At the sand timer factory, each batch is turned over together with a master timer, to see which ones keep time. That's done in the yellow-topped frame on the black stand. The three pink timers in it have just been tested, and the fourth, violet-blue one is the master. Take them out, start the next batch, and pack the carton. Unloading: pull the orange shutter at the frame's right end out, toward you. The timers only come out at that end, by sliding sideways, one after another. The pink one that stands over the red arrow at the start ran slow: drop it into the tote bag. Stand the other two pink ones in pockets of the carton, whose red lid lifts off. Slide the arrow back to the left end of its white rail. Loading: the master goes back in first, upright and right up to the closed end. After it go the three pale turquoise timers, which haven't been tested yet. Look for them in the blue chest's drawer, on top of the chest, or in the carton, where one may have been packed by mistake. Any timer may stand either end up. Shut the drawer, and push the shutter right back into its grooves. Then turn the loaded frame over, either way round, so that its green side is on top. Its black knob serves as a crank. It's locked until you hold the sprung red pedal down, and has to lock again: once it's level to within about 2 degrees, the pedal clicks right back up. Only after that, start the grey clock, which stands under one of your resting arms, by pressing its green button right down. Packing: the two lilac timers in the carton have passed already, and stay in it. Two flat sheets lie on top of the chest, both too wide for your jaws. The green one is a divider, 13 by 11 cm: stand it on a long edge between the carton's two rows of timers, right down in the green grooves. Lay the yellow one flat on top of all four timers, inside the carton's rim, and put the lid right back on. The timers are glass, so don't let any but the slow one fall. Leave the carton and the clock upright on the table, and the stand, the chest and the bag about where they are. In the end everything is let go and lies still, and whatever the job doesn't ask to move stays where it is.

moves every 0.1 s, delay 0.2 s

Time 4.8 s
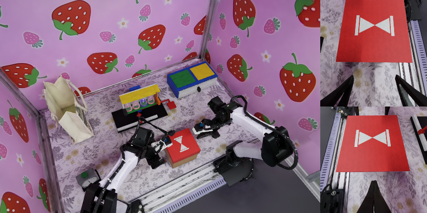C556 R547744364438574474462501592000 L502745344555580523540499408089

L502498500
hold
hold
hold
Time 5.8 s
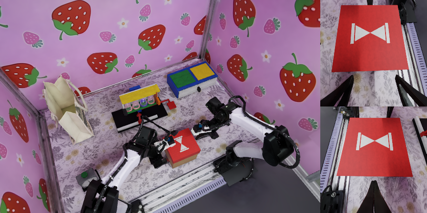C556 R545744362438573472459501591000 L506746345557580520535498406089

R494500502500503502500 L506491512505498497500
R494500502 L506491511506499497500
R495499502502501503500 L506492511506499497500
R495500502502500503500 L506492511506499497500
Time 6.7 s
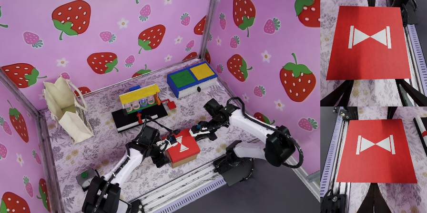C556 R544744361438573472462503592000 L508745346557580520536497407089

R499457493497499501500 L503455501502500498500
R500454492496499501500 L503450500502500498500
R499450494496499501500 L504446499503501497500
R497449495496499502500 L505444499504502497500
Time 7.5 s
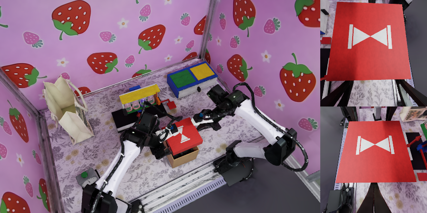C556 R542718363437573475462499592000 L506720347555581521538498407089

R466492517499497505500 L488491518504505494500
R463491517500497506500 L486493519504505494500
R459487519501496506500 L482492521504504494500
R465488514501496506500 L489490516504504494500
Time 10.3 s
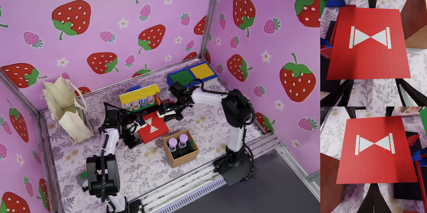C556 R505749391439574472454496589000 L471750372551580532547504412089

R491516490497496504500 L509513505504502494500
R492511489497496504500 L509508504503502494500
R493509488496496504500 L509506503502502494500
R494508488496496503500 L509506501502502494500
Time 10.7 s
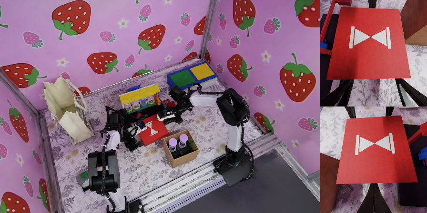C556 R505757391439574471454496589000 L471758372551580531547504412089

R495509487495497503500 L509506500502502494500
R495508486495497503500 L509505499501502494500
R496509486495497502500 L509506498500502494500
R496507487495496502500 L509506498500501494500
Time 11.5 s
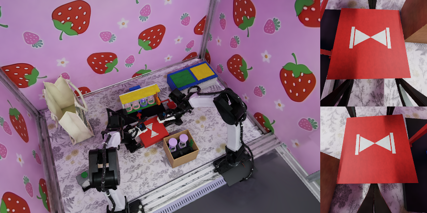C556 R505762391440575471454498589000 L472762372552580530547503412089

R495500488496496503500 L508499498500501495500
R495499488496497503500 L508499498500501495500
R495498490496497503500 L507498500501501495500
R495496491497497503500 L507497501501501495500
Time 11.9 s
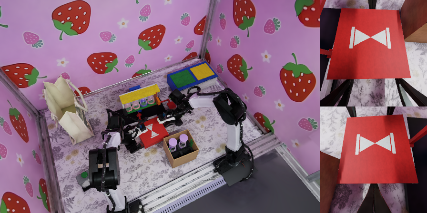C556 R505763390440575470453498588000 L472763371552580530547502412089

R494495493497498503500 L506496502502501496500
R495495494498498503500 L507495504502501496500
R495495494498498503500 L507494504502501496500
R495495495498498503500 L507494505503501497500
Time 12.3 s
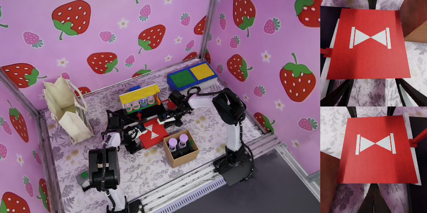C556 R505763389441574468453500588000 L472763370553580529547500412089

R495495495498498503500 L507494505503501497500
R495495495498498503500 L507494505503501497500
R495495495498498503500 L507494505503501497500
R495495495498498503500 L507494505503501497500
R495495495499498503500 L507494505503501497500
R495495495499498503500 L507494505503501497500
R495495495499498503500 L507493505503501497500
R495500494499498503500 L508498507504501496500
R494505494499498503500 L510503508506502494500
R496510492498498501500 L510509505505502494500
R497512491 L509511503503501494500
R496507493 L508504504504501495500
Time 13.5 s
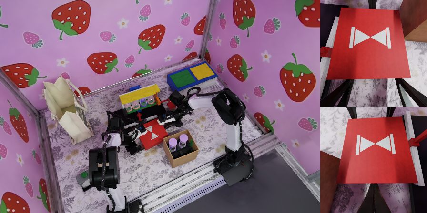C556 R505765389441574468453501588000 L472766369554579528547499412089

R496501495499499502500 L507497506504501496500
R495497497 L506493507504501497500
R495497497 L506493507504501498500
R504500502500500500500 L500496504502500499500
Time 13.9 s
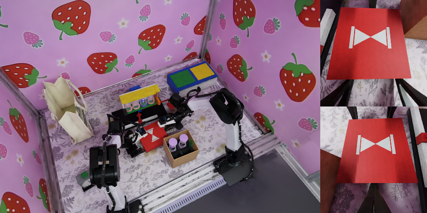C556 R506768387442574466452502588000 L473770368556578527547497412089

R513503508500501498500 L495499501501499500500
R520501511 L488497497
R527500515 L480496493
R525502514501502497500 L482498491
R522504514502503494500 L484502489498500504500
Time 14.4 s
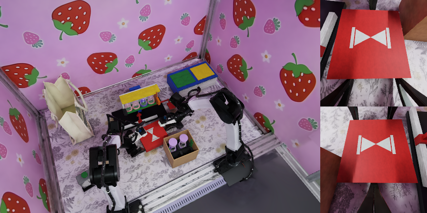C556 R507767387440572465451502587000 L473768368559576529547497412089

R521489516502505494540 L487487486496499505500
R521472518501507494540 L485471484496498506500
R518464520497512496540 L476460483497491505500
R513459522494517498519 L467455484499484504500
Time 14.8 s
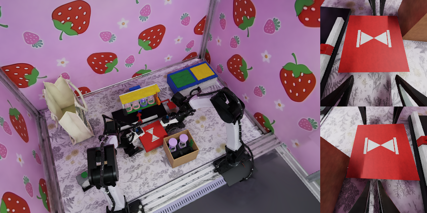C556 R509766386440569460449506586027 L471766368561573531547499412089

R511466519489520499512 L460465481498479502500
R511473517486521498500 L457476477496477500500
R511481517489518496500 L467492476492481500500
R510481517490519497500 L467496476492481500492
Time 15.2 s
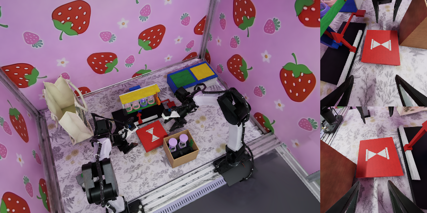C556 R509754387433562459457513589058 L462749369556569546558507419089

R510481517489520497500 L464495477493480499492
R511484518492519497500 L468496478494482500484
R509481521491520498500 L464494479495480500484
R508480522490522499500 L463494479496479499484
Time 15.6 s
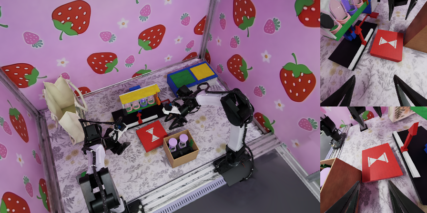C556 R509748386427554458467527591058 L452744366549566556572505431079

R508485521493519498500 L470498481495483500484
R507483523492520498492 L468497482496481500487
R506480524490522499492 L468496483497479499494
R508478525488525500493 L463495481498475498500
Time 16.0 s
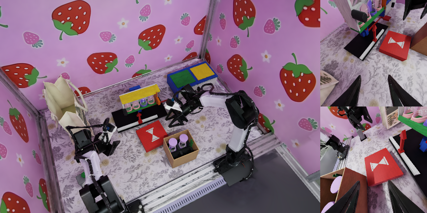C556 R509742386421546459477539589057 L442740363541563566583505444055

R507476527487527501500 L461493482499473498500
R506475530487528502500 L466494485499472498500
R505475532487529502500 L469495487499472497500
R505476534487530503500 L473497488499473498500
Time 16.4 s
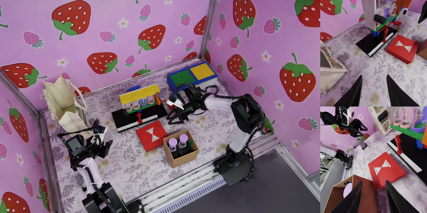C556 R509737386414537464488554583049 L434736360530558576592503462051

R505476537487530504500 L473500490498474499500
R506478540487531505500 L477504491496479501500
R506480543487532505500 L479507492494484502500
R506483545487533506500 L481509492493487503500
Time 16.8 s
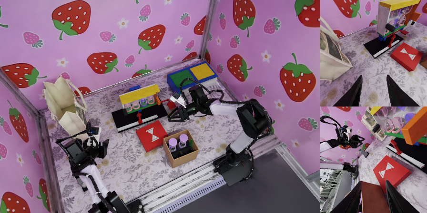C556 R510732387408527472499570572049 L430732359520553583597499478051

R505484547488535507500 L483510491493489504500
R504486549489535508500 L484510491493489504500
R503485551489536510500 L484510490493490505500
R501484551489536511500 L486510491493491504500
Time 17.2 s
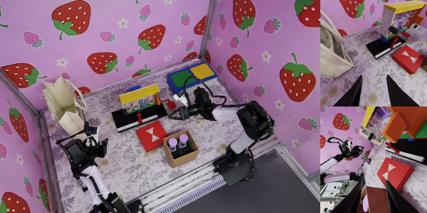C556 R511731389404520482507583555049 L429731359517552584598497482051

R500488551487536511500 L489510492494493503500
R499488549486536512500 L492509494495495502500
R499486548486536513500 L495507496496496502500
R500484548486537514500 L497503498498498501500
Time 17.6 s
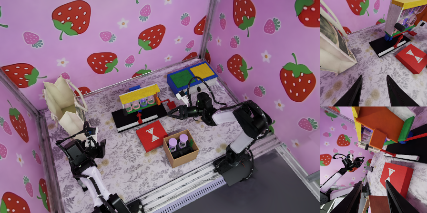C556 R510732393401513497511592538049 L426733358510555583599499488051

R502482548487536514500
R505482546491533511500
R507482546491532511500
R508484545491532511500
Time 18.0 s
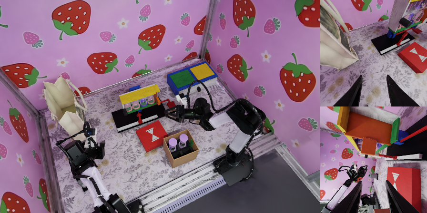C556 R506732395401508511510598519049 L425734357507558581600500491051

R508487543491530510500
R509488542490530509500
R510487542490530509500
R512486540494528508500
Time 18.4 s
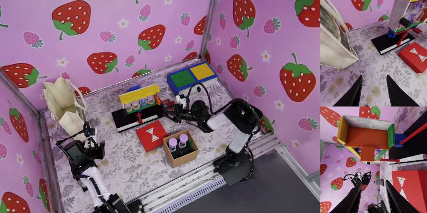C556 R503731398403505522507600506049 L425734357507558581600500491051

R514486539498525507500
R516486539501522506500
R516487537502520505500
R515487535503519504500
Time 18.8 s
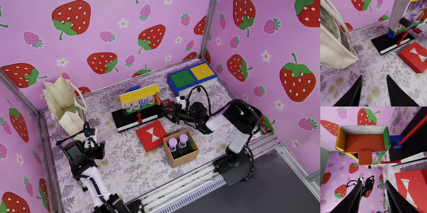C556 R502731399405505530504600497049 L425734357507558581600500491051

R515487535504519504500
R513488531503518504500
R512490527503515503500
R509493521502512502500
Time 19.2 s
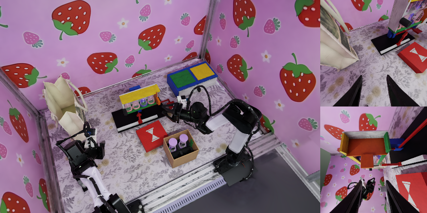C556 R503730401406503534502600497049 L425734357507558581600500491051

R506495515501509501500
R503497510501506500500
R502498506501504500500
R501499503
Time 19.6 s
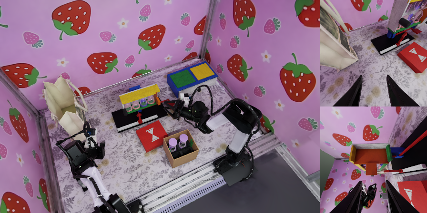C556 R505728406410500543500600498049 L425734357508558581600500491051

hold
hold
hold
hold
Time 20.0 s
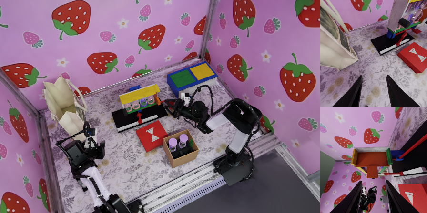C556 R506728408411500546499600499049 L425734357508558581600500491051

hold
hold
hold
hold
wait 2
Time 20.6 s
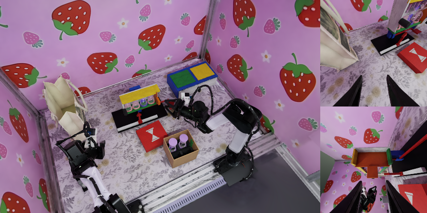C556 R506728408411500546500600499049 L425734357508558581600500491051

R490501505
R480501511499501499500
R473502515
R472507514498500498500
R482511507498500497500
R491512503498500497500
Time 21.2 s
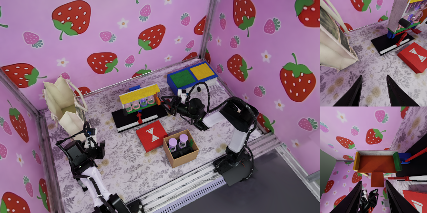C556 R500725412411497546497600501049 L425734357508558581600500491051

R496509498498499498500
R497508498
R497508498
R497508498
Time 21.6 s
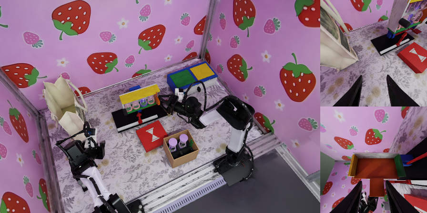C556 R498726414412498547498600501049 L425734357508558581600500491051

R497508498498500498492
R497508498498500498492
R498506498499500499484
R499504500499500499484
R500501501500501500484
R501500501500501500484
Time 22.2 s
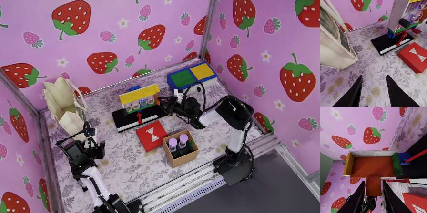C556 R497727413411500546500600500033 L425734357508558581600500491051

R501500501500501500492
R501500501500500500492
R506499493500502500492
R511498485500503501490
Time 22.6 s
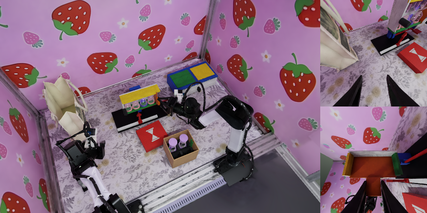C556 R497728413411500546500600500030 L425734357508558581600500491051

R516502471500502499490
R520505459499500498490
R516505467
R513510468501494493490
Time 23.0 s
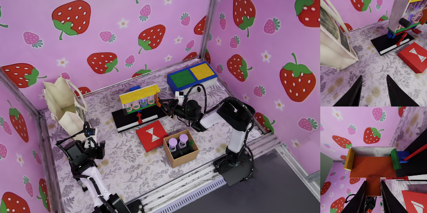C556 R499728408412500547500600500030 L425734357508558581600500491051

R511515465502489488490
R509514468502489489490
R509510470505484487490
R510507474507481487490
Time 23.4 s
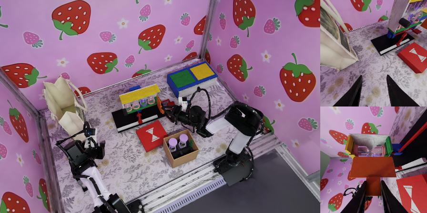C556 R502730399410505544506600500030 L425734357508558581600500491051

R515501478511478485490
R519496482513477485490
R520495486515476485490
R519491488517475486490
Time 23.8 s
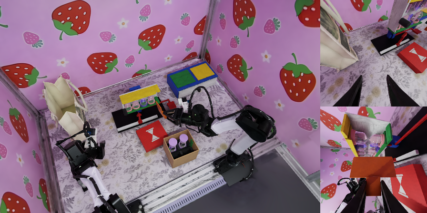C556 R505730393406514530518598509030 L425734357508558581600500491051

R520492489519475487490
R522494489520475488490
R522498490520475489490
R522499491521476489490
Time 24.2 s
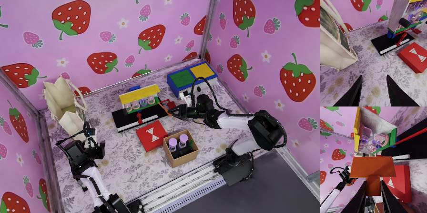C556 R511727394404524516528592529030 L425734357508558581600500491051

R522501491523477490490
R521504492523478490490
R521509493523479490490
R519513494523481490490
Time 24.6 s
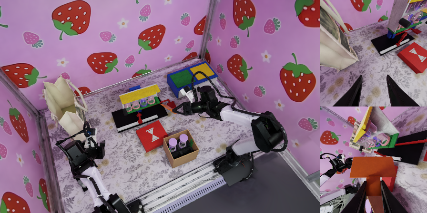C556 R517727396406534505531579553030 L425734357508558581600500491051

R518518495523482490490
R517520495523482490490
R515522498524483491490
R514524500525485491490
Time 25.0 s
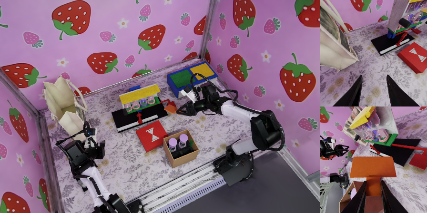C556 R523731396411545500530560574030 L425734357508558581600500491051

R512528501526486490490
R512531502526487490490
R511537501525489489490
R510543499524489488490
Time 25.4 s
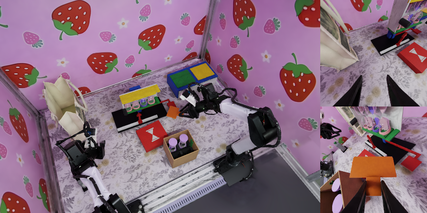C556 R526738398416554500523536590030 L425734357508558581600500491051

R508541496520491490490
R505535494516492492490
R503528493512493495490
R501521494508495497490
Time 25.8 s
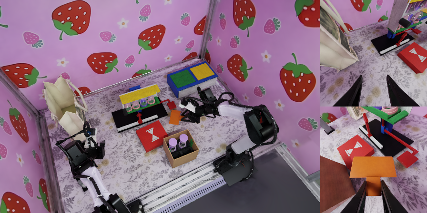C556 R529750398423564505518514597030 L425734357508558581600500491051

R501517494506496498490
R501514493504496498490
R501512493503497499490
R501511492502497499490
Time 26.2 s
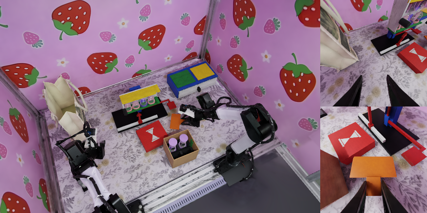C556 R530757396427568507514505599030 L425734357508558581600500491051

R502511491
R502511491501497499490
R502511491
R501509492
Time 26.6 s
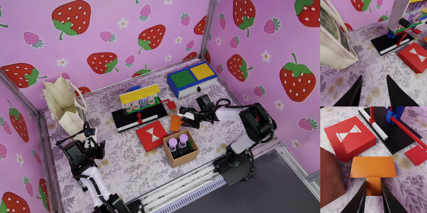C556 R530760396428569508512501599030 L425734357508558581600500491051

R501506493
R501504493
R500503493
R501503493
